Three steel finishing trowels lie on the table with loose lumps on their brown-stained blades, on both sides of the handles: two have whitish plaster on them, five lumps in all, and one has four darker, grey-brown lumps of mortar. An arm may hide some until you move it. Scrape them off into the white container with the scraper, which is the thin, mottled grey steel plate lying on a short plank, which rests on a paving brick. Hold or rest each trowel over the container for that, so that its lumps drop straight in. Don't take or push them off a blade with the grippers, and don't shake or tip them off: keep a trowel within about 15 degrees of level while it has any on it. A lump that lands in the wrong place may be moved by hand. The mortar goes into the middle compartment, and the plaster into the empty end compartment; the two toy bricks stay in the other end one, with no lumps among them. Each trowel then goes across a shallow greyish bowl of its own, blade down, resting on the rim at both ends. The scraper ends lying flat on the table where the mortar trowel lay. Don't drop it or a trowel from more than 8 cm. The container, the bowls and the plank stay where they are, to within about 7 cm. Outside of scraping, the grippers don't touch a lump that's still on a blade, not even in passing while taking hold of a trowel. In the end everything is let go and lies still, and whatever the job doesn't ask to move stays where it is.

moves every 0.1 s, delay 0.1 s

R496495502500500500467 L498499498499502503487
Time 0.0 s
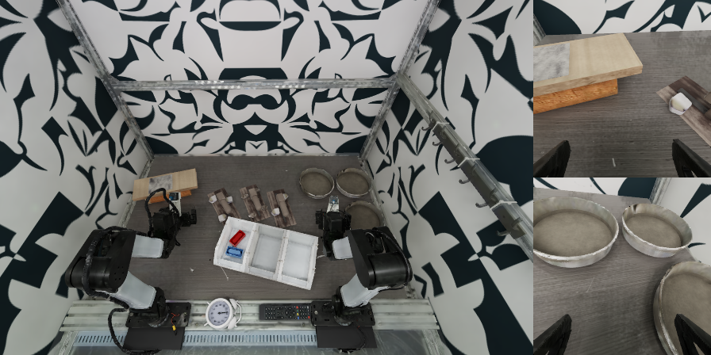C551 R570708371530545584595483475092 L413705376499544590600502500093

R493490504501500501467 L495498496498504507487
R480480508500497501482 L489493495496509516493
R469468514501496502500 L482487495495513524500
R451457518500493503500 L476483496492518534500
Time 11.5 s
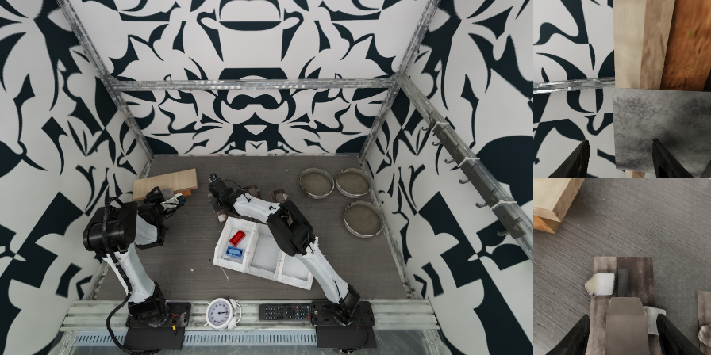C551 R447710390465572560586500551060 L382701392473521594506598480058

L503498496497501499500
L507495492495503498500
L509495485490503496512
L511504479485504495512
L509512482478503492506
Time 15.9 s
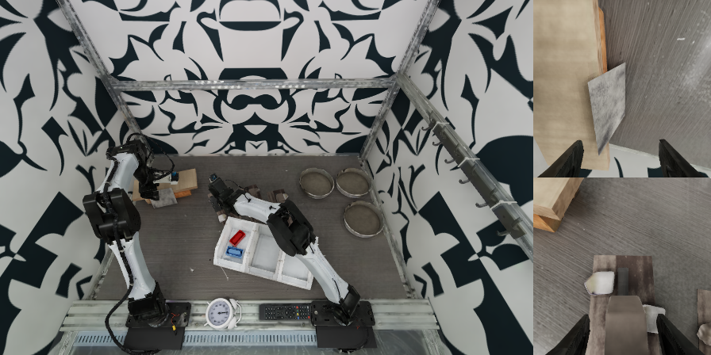C551 R448710390465572560586500551059 L384695386497600509527509404069

L497522506495500499500
L498527503495500499500
L498521502497500499500
L498515503
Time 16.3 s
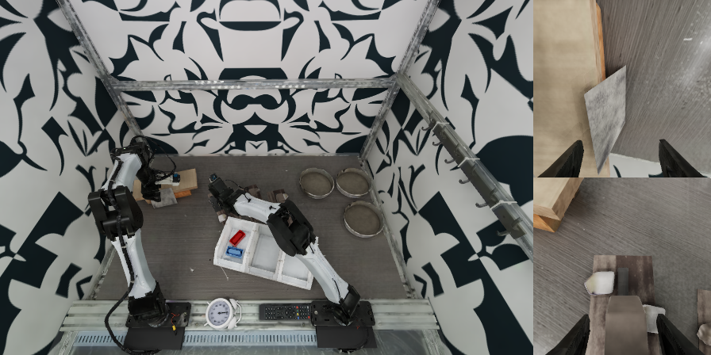C551 R448710390465572560586500551059 L384700388498600504527505404069

L499510502
L499508502
L499508501
L499508501
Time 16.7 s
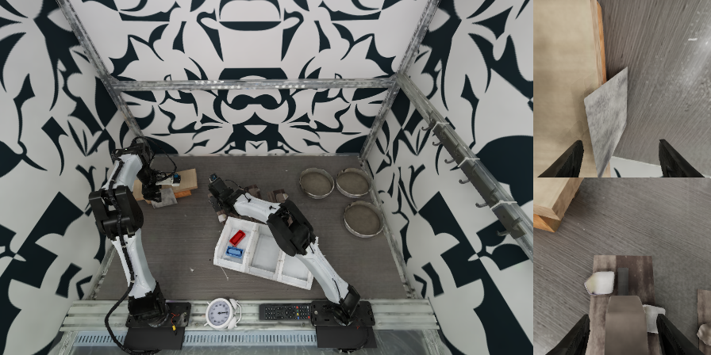C551 R448710390465572560586500551059 L384702388498600505527505404069

L499508501
L499507500
L499504500
hold
hold
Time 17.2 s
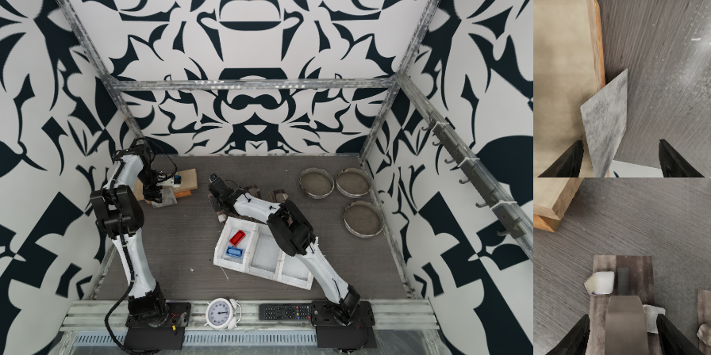C551 R448710390465572560586500551059 L384704388499600504527504404069

hold
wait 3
L500499500500500500460
L500499500500500500460
L500499500500500500460
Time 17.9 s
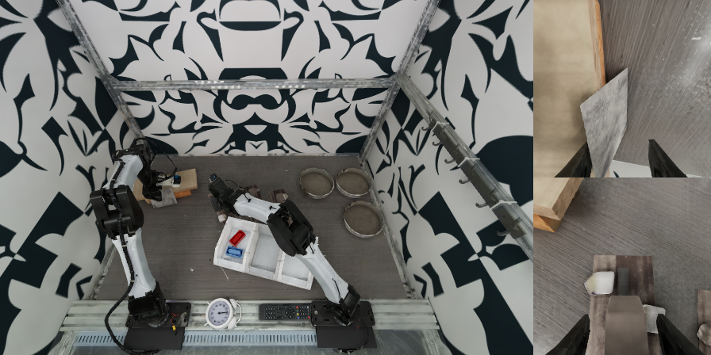C551 R448710390465572560586500551059 L384704388499600504527504404040

L500499500500500500470
L500499500500500500479
hold
hold
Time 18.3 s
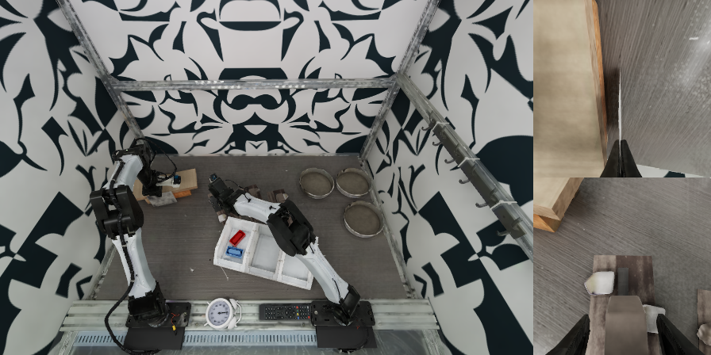C551 R448710390465572560586500551059 L384703388499600503527503404002

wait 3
L500490501503500501499
L499480502506500502499
L500475499506500502499
L501471497507500502499
L503463491509500502499
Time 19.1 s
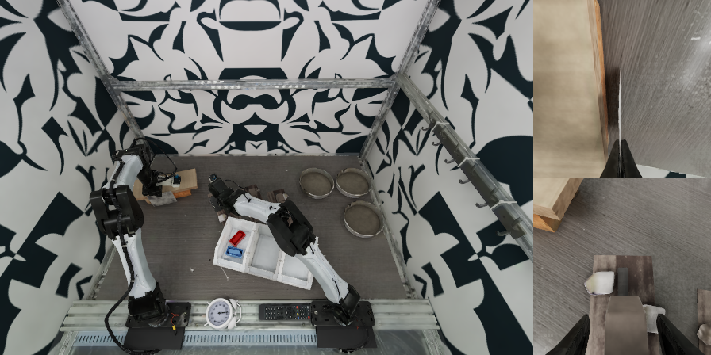C551 R448710390465572560586500551059 L384703388499600504527504404002

L504457486510500503499
L504467487508500502499
L503480492506500502499
L502490497503500501499
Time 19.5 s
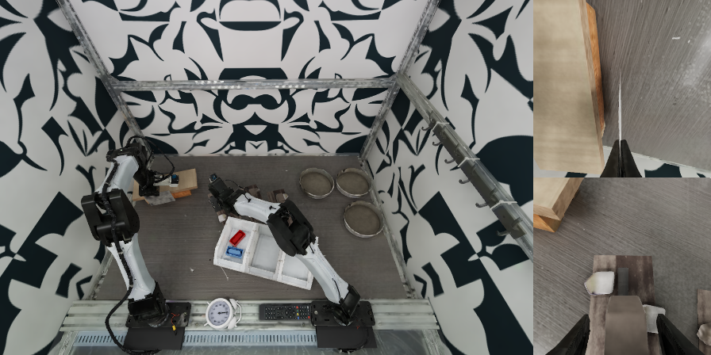C551 R448710390465572560586500551059 L385696384498600509527509404002

L501494498
L501491500503500501499
L501491500503500501499
L501491500503500501499
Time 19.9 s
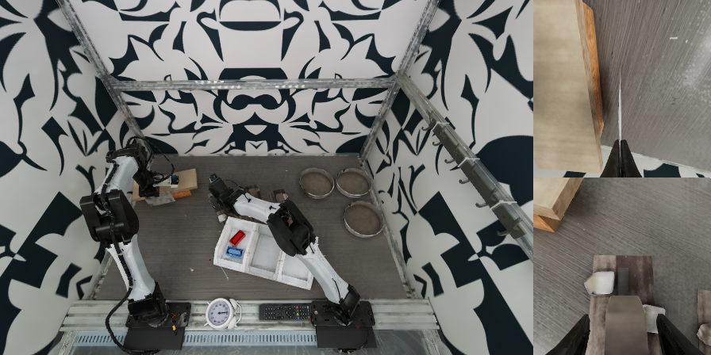C551 R448710390465572560586500551059 L385696383498600509527509404002

L501490500
L501490500
L501490500
L501491500
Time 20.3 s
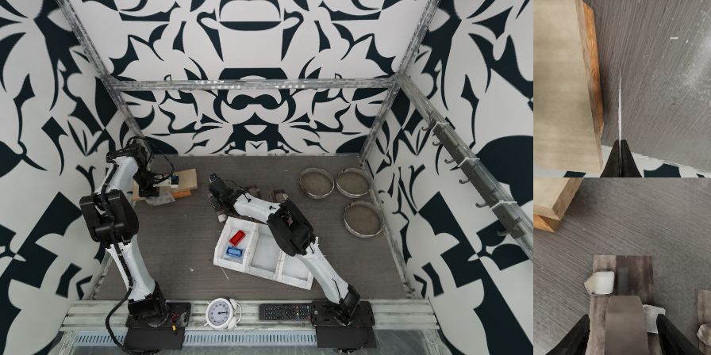C551 R448710390465572560586500551059 L385696383497599510527510404002

L500495500
hold
L500502500
L500502500
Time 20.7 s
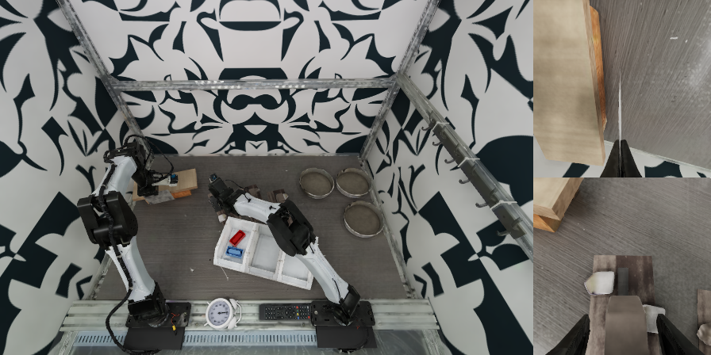C551 R448710390465572560586500551059 L385694383497599512527512404002

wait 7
R499501500499500500460 L500502500
R499501500498500500460 L499503500
R499501500498500500460 L499503500
R498501500498500500473 L499503500
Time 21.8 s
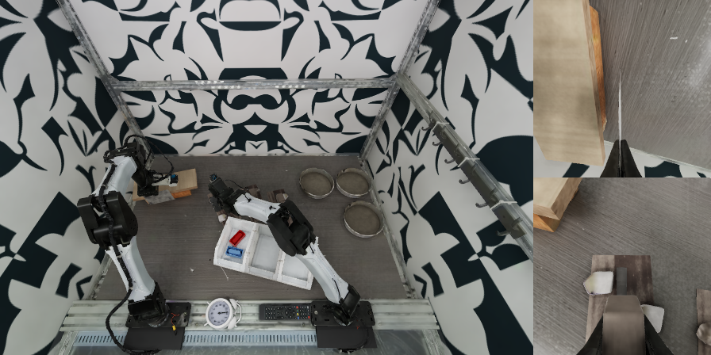C551 R448710390465572560586500551028 L385694383497599512527512404002

R498501500499500500473 L500503500
R498501501499500500473 L500503500
R498496502 L500503500
R498490502 L500503500
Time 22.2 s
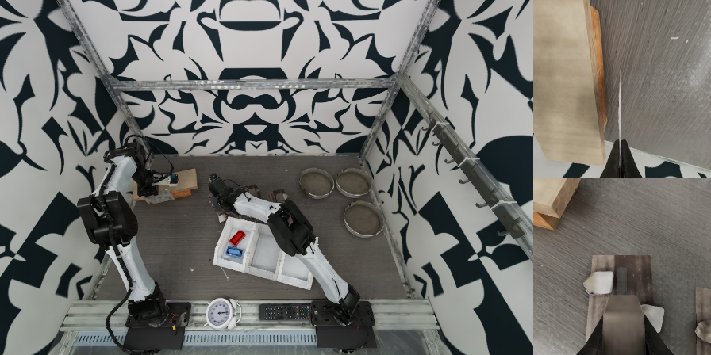C551 R448710389466574558586500551028 L385694383497599512527513404002

R497478505 L500503500
R495467508 L500503500
R493451510502501502490 L500503499
R492440511503501504490 L500502500
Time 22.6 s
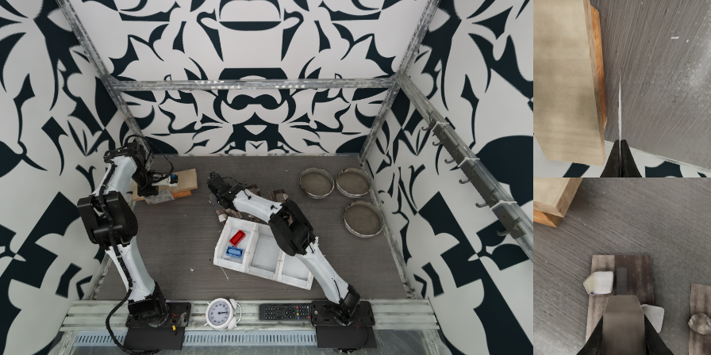C551 R448706389467577555586499551028 L385694383497599512527513404002

R499418504505499506490
R507403496506498507490
R520417482505491504490 L500498498500500501499
R529418474506484504490 L501494496502500501499
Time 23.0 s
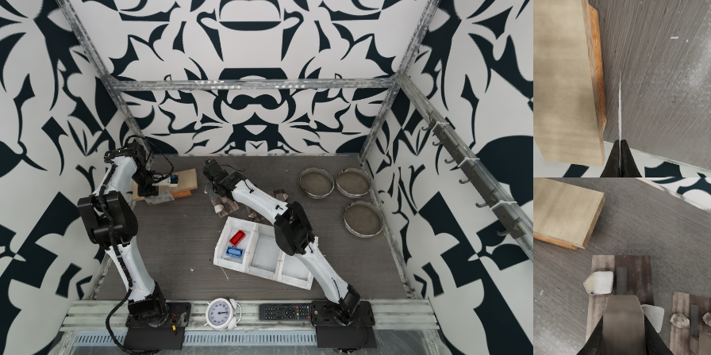C551 R448690389465576555585501553028 L385694383497599512527512404002

R541423463508475506490 L515485492505498499499
R546430458509469507490 L528474489509496496499
R547447454509466508490 L552459486510493491499
R543458453510464509490 L572451487510491486499
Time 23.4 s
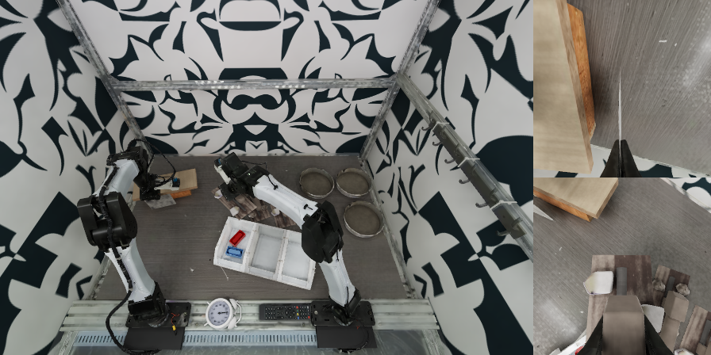C551 R465676376457579543573502568028 L388695379498599510529510405002

R542472448509465509490 L588451489506488480499
R542481443508466508490 L595457487501486475499
R542483442508468508490 L596464482495484473499
R543484442508470509490 L596463479493483473499
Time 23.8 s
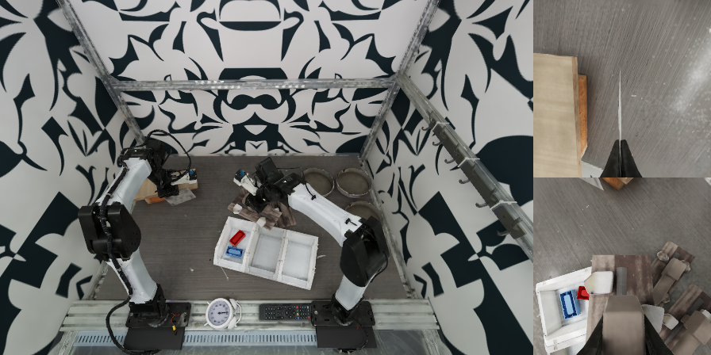C551 R485673359445579528551505586028 L415684377512598515537510408002

R544487441507472508490 L597469475488482474499
R546493438506473507490 L597476471483482476499
R546498436504473506490 L597477469480483477499
R547502434503473505490 L596480468478483478499
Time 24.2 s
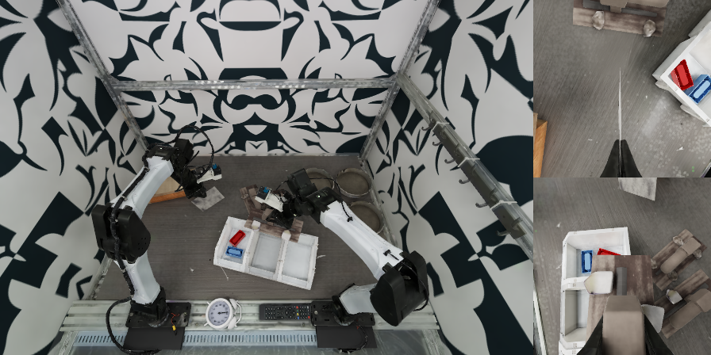C551 R503671342438576519532503595028 L445679370530595506548491413002

R547506432501474505490 L595485463475484480499
R547509430500474505490 L594486459472484482499
R543513430498474505490 L591487454470485485499
R539516432496475506490 L589487452468485487499
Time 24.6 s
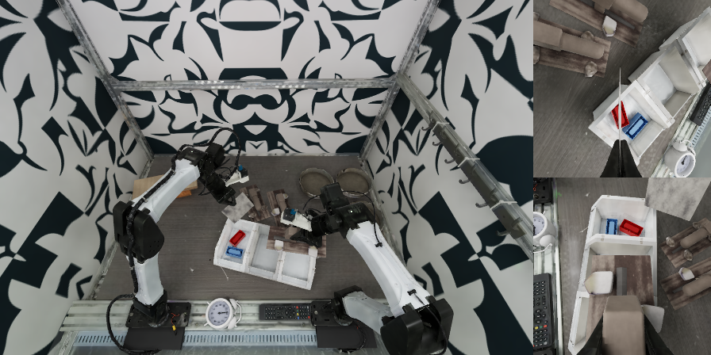C551 R522672326435576511517499599028 L474677358544589490554464424002

R528519439495477506490 L581489451467487490499
R520520446495479506490 L576489452467488493499
R507517462498483507490 L561485458472490494499
R498513476501487508490 L548480461476492495499
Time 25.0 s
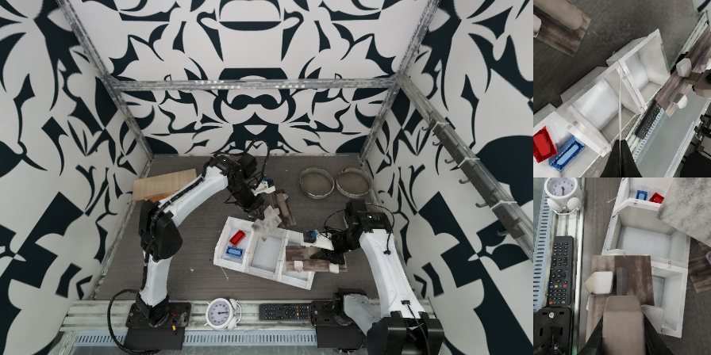C551 R535679314436577501502500600028 L499678344551581470558442443002

R493507484500491508490 L530478471483494495499
R492503488498494507490 L519479481488495494499
R492500490497497507490 L510484489491497495499
R492500489495498507490 L507486493494498495499
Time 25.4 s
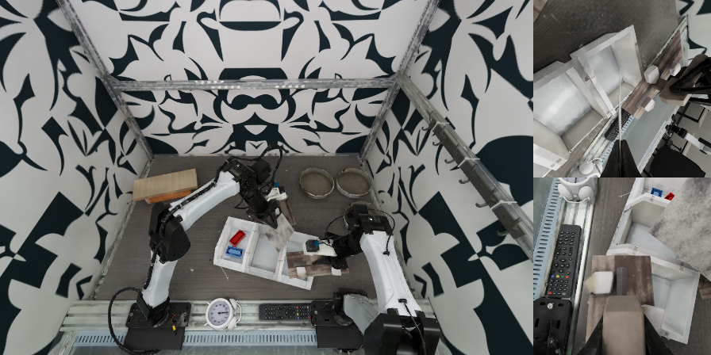C551 R536681311436577499493495600028 L508675336553575461561434456002

R492500489494499507490 L506487494496500495499
R491500488494499507490 L505488495497500496499
R492499489494500507490 L505489495498501496499
R494498491494500505490 L505489495498501496499
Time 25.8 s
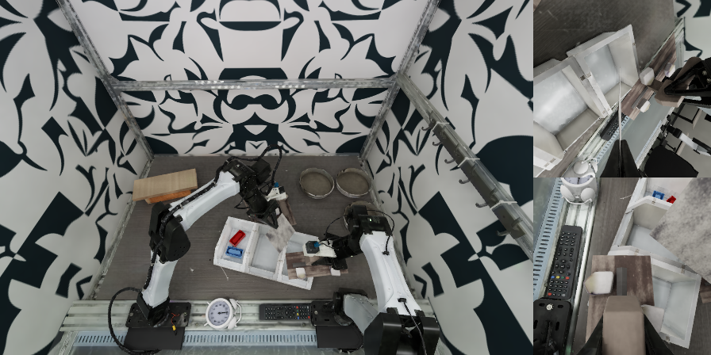C551 R535682310434575498492496600028 L509675336554574460561433459002

R496497494496500504490 L504490496498501496499
R498499497497500502490 L503492496499501497499
R499499498 L501495497
L501497498
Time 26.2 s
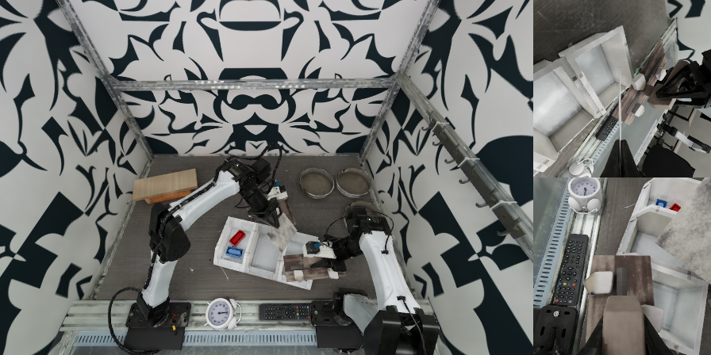C551 R534681309431573495492499600028 L510673335557571459559430460002

L500498499
hold
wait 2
R497500502501501501490 L505499504503498500499
R494499504 L511499507505496500499
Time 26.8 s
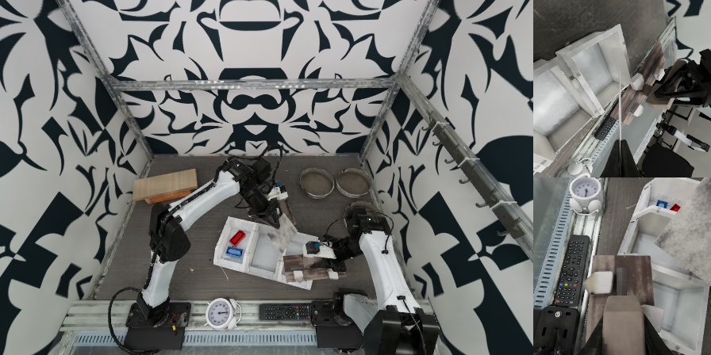C551 R534681309431572494492500600028 L510672335557571458559430460002

R489499504502502502490 L527498508505493499499
R486498504502501502490 L541498510506490499499
R484498503503502502490 L551500511505488499499
R484497504502502502490 L555507511504487500499
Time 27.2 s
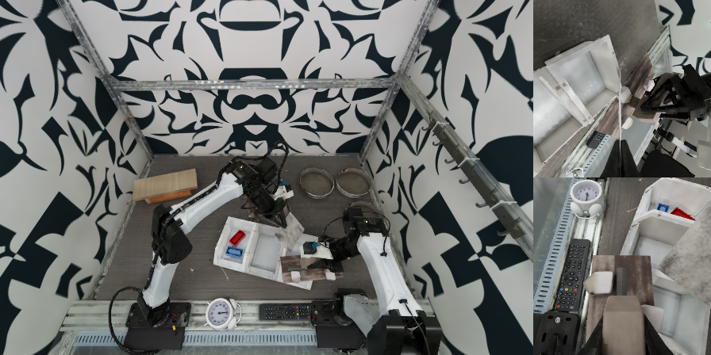C551 R531681308431572494491500600028 L518669334560571463558429460002

R487498505503503502490 L545519506503493502499
R490498507503503502490 L534524502503498503499
R494498508503503502490 L520530497501503504499
R496498508503502502490 L511533493499506503499
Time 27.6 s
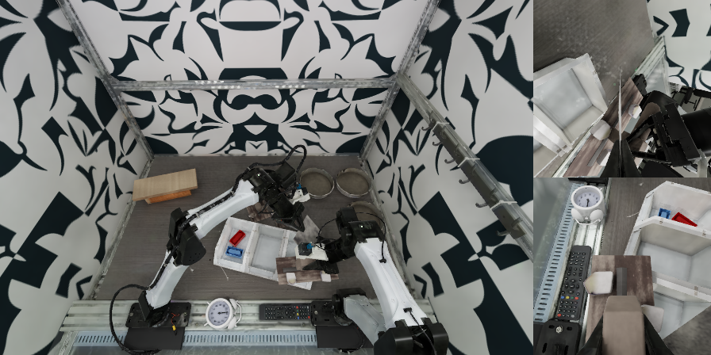C551 R528681307430571494492501600028 L531673331561571464560430461002

R499498507503501502490 L505519497502505499499
R501499505502500501490 L502504500505504495499
R506497508504500501490 L498501505505502494499
R510493510506500501490 L494496509506500494499
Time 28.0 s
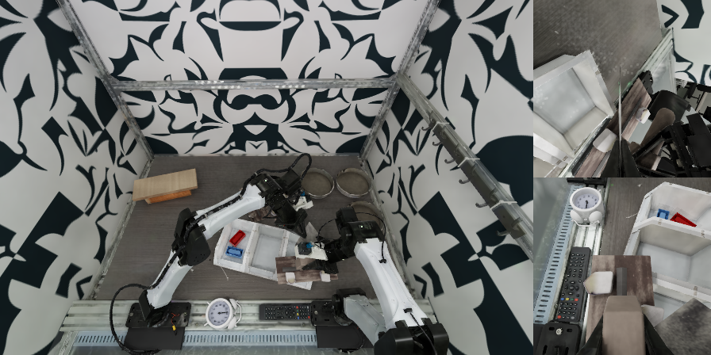C551 R528681307430571494493502600028 L533679329558572461560430460002

R516494511507499499490 L489492511507500495499
R519495510507497498490 L486492511506500496499
R518495508507496497490 L483488515506499497499
R517497506507496497490 L480486518505499498499
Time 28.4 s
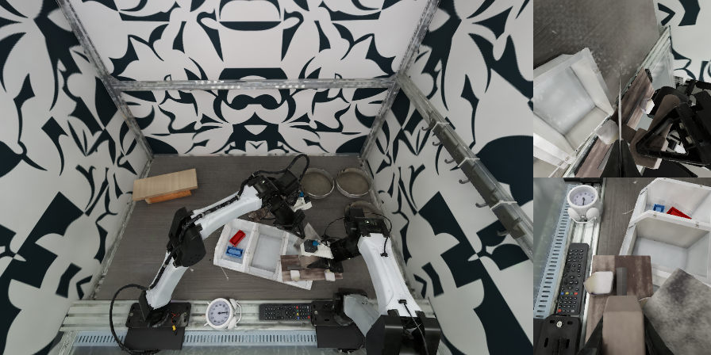C551 R532681309429570495496502600028 L531679329559570461557429458002

R515498503506496496490 L479497522503499500499
R514498501505496496490 L479507525501500502499
R512498501503496496490 L479502525
R511498501503496496490 L481496524
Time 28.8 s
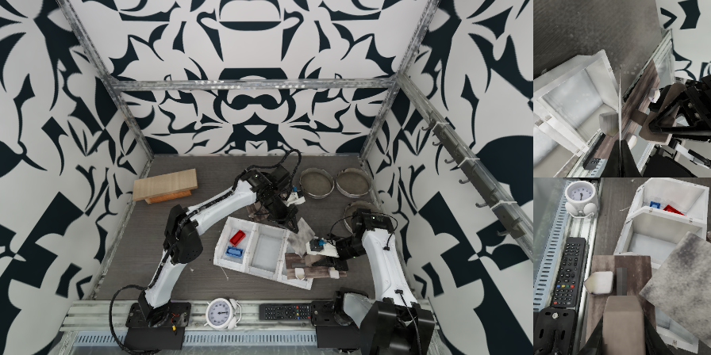C551 R536681310429570497495499600028 L525678334560571462557429459002

R506498505503498497490 L479482515508504501499
R502497509503500498490 L476469506514507499499
R499496515503503498490 L473471494525516498499
R497496521503505498490 L470475488535523496499
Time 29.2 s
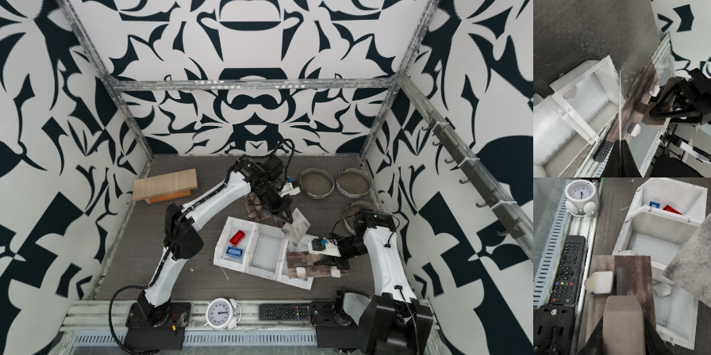C551 R537681311428570497495499600028 L521672339560572465554431452002

R494495527503507499490 L463475483545529494499
R492494531503508500490 L461477481551533491499
R492494534503510500490 L459482484556535489499
R491493536504510500490 L458486491558536487499
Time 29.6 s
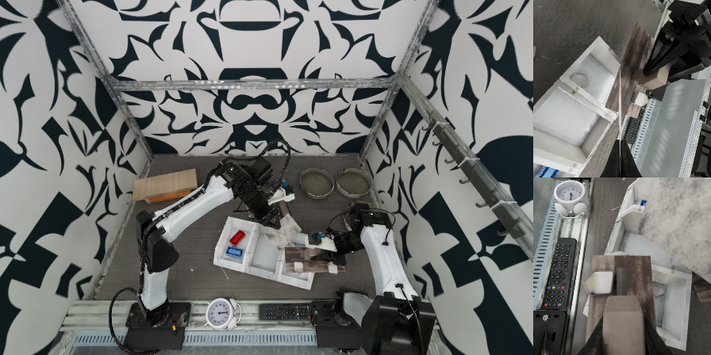C551 R535681316429571500499500600028 L508665330555579474533451419002

R493494536504511499490 L468491496559537489499
R494495537504511498490 L479494498559537492499
R494495537505511499490 L499499498558535499499
R494495537505511499490 L512504498557533505499
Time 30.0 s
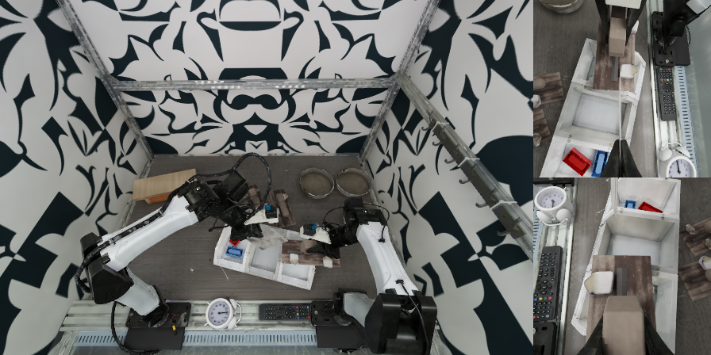C551 R532681322430571504508502600028 L496662321558581493495495400002

R494495537506511498490 L519507500558529509499
R494495537506510498490 L519511503558526510499
R495496537506510498490 L514516507556522511499
R497496536507510497490 L513517510554520509499
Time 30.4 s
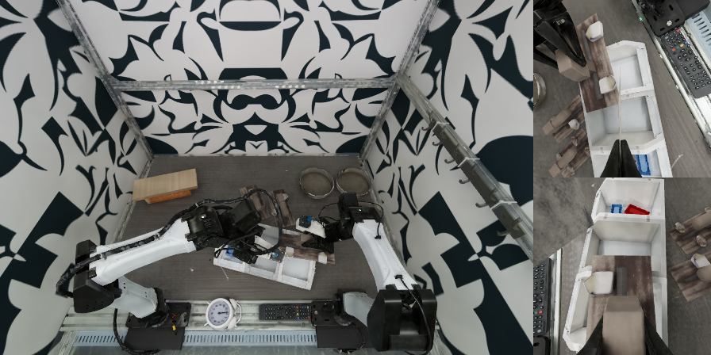C551 R530682327429570507516506598028 L500668312551585512456537418002

R499494531508508497490 L512508513543514505499
R501493526509505497490 L512498514532509500499
R502493522509504497490 L511486518522503496499
R502493520509502497490 L509486517515499494499
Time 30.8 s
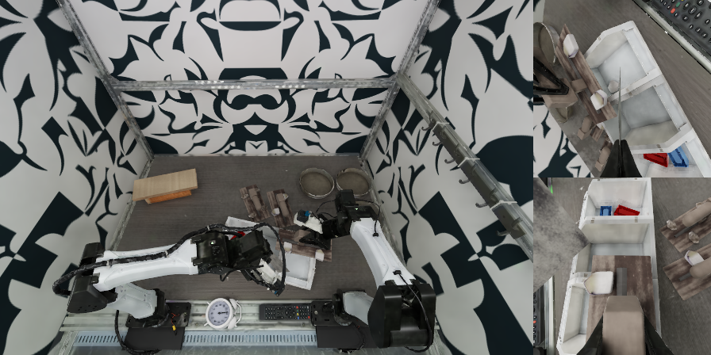C551 R529683331430571510522508597028 L502675309547583529437555446002

R502492519510502497490 L505488515511497495499
R502492519510501497490 L504490513508497495499
R502492517509501497490 L503491511507497496499
R501493513508501498490 L503491511507497495499
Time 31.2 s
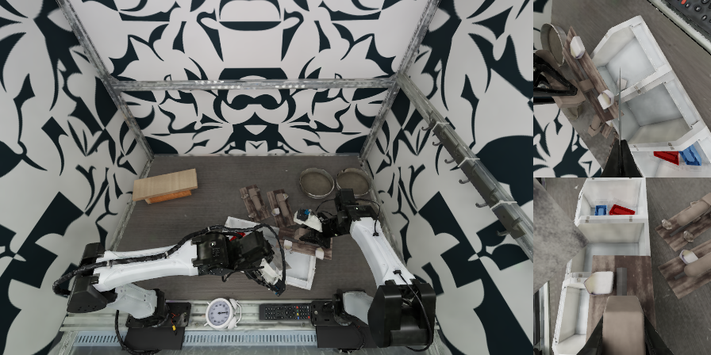C551 R529682333431571513524505597028 L503674311549581533436559450002

R500497508505500499490 L502492509506497496499
R500499503 L502494507504498497499
L502496504502499498499
L502499502
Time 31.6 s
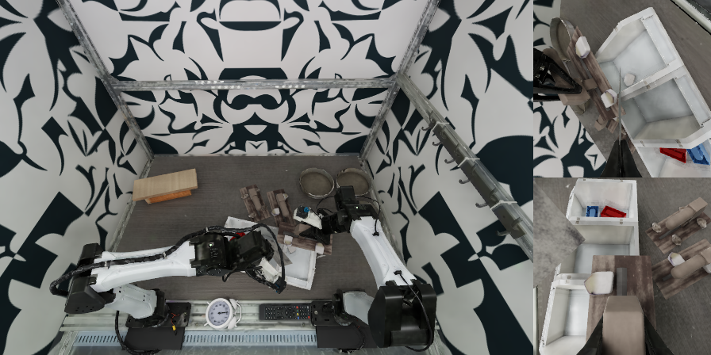C551 R529681336432572517524500597028 L504672313550577538439563452002

hold
hold
hold
hold
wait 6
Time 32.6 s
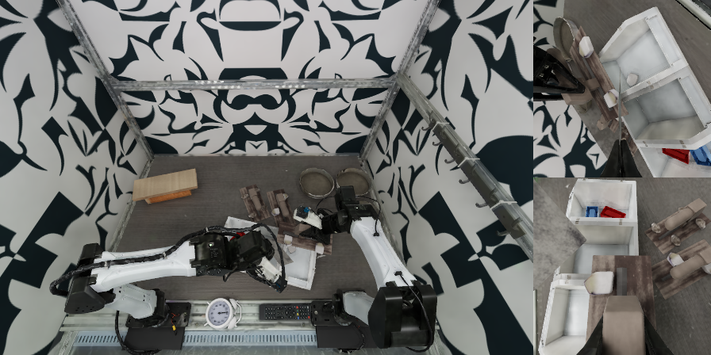C551 R529681336432572517524499597028 L504671313551577539440564452002

R498500500 L507500498499499499499
R495500500 L514499498498497499499
R489500502 L525501496498497500499
R485500505 L535502494498497501499
R481500507 L543502493499497502499
R480501510499503500490 L546501493500497501499
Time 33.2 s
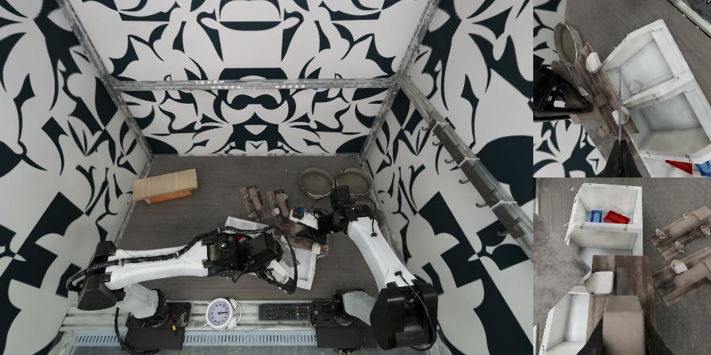C551 R525681335432571515521499598028 L512672312551578538440563451002

R479502512499504500490 L549500494500497501499
R478502514499505500490 L548500494501496501499
R480503515499505500490 L543503498501496501499
R483503515499505500490 L537507500501496501499
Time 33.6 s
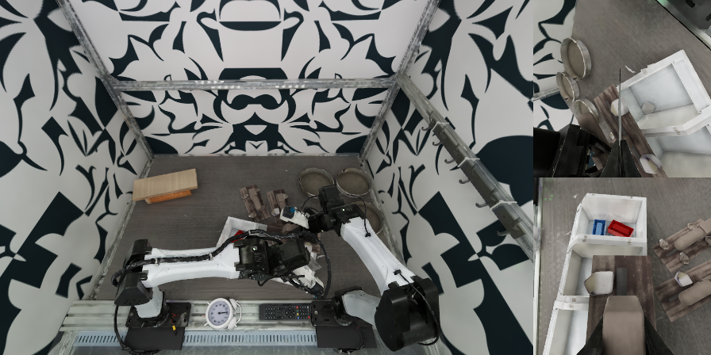C551 R518681335431571514519500598028 L529673309551577538440563451002

R489502515500505500490 L524505510501497500499
R494500515501505500490 L518499518502498497499
R497499514502504500490 L508506518502499499499
R498499512502503500490 L505513515502500500499
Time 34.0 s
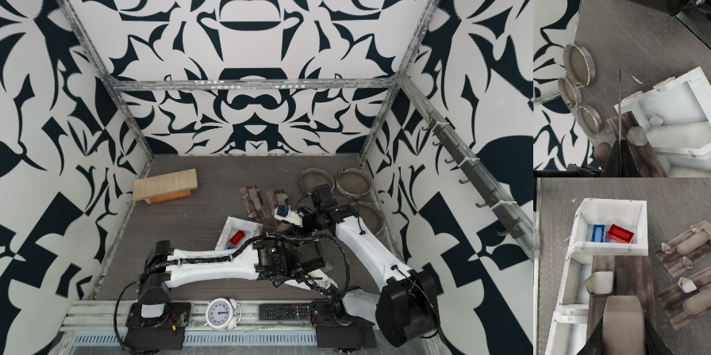C551 R514681337431571514521501598028 L537675310550577539440563451002

R499500511502503500490 L504515510
R499499510 L504517504
R499499510 L504513502
R499500509 L505509502
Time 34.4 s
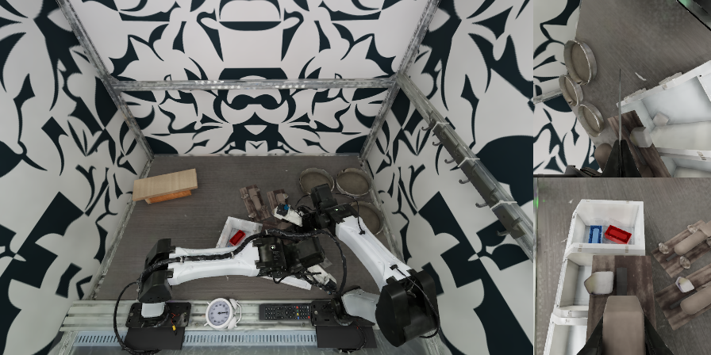C551 R514681338431571515523501597028 L537676313551577540440564452002

R499499506 L504509502
R499498504 L503509502
R499497502 L503509502
R499498501 L502509501
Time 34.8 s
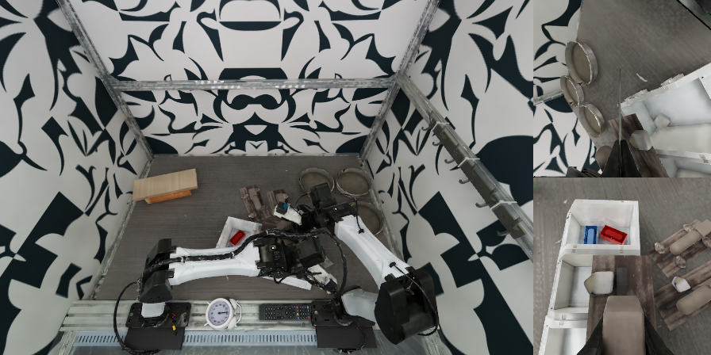C551 R514682339432571517524500597028 L538677313551576540440565452002

L501506501
L500502501
hold
hold
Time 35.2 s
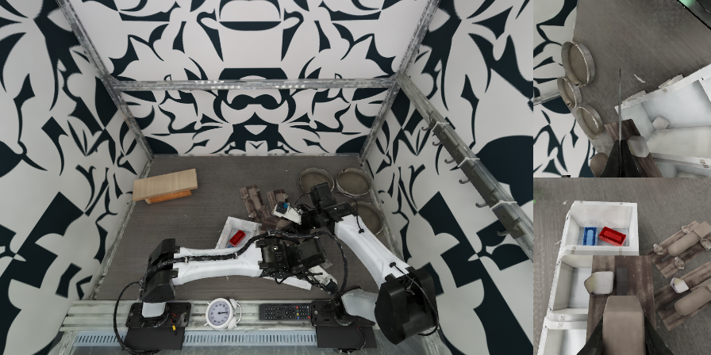C551 R514681340432571517524500597028 L538679314550577540440564452002

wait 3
R501500499499499499490 L501500501501500499499
L503501501502500498499
R505502494498498499490 L500495502502501496499
R509504488497497500490 L496488502503501495499
R514503487497498501490 L490488502502501496499
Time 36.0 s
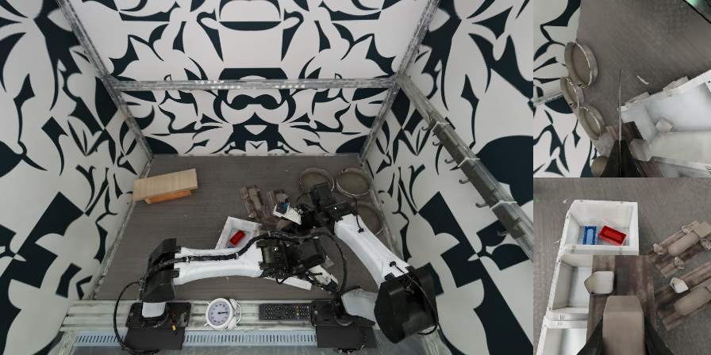C551 R514681340432572517523499597028 L539679314552575541441566453002

R517502486497498501490 L485488503
R517501486497498502490 L482487501
R516501484498497502490 L481487499
R513501484497497503490 L479487491500499498499
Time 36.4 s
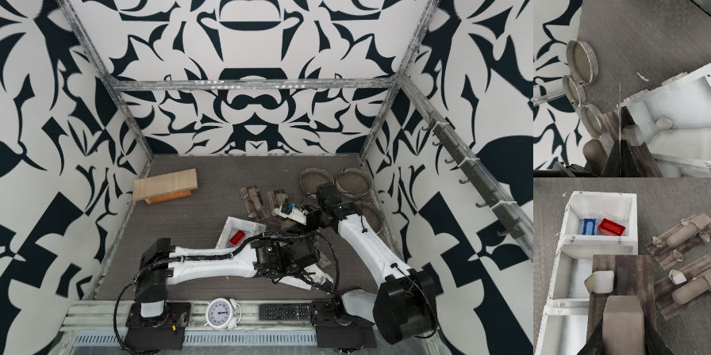C551 R519682339433572517523499597028 L536680315554574541442568455002

R510501484497497503490 L477486485500497498499
R508502484497497503490 L474487480500497499499
R507502484497498503490 L472488478499497501499
R510502484497498503490 L479478479500498499499
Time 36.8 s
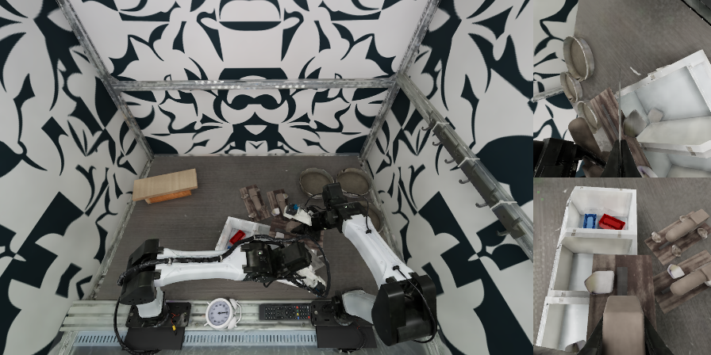C551 R522681338433572517523498597028 L530679312553574542442568454002

R512502483496498503490 L487468484500497497499
R519500483497498503490 L500474494500498499499
R524495484498498503490 L511481502500500501499
R530496482498498504490 L523487512
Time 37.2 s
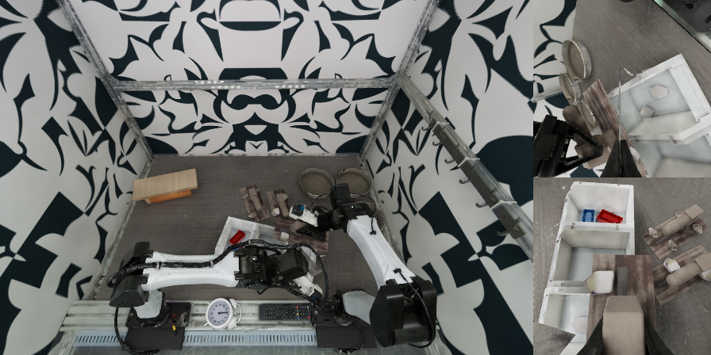C551 R528681338433572519524497597028 L528675308553574541442567454002

R533496480497496504490 L529501517
R526497478497495505490 L525509518500500503499
R518499477496494505490 L522507516500500500499
R507500478495494506490 L509499508
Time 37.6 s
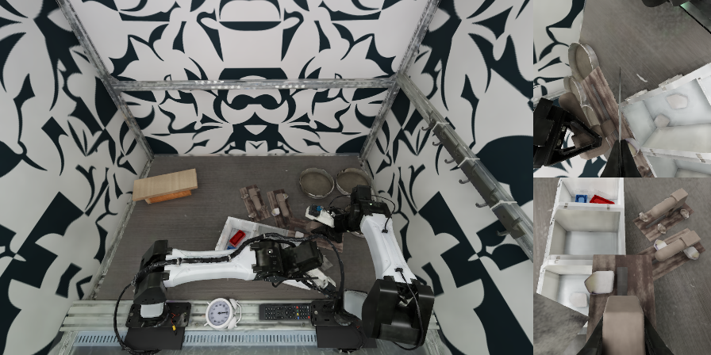C551 R540680337435573522527494596027 L537677312552575541441566454002

R501499480494495506490 L500492502501501496499
R501497482494497507490 L494490502501501496499
R505497483494498507490 L490492503501500496499
R509498482493499506490 L485491503
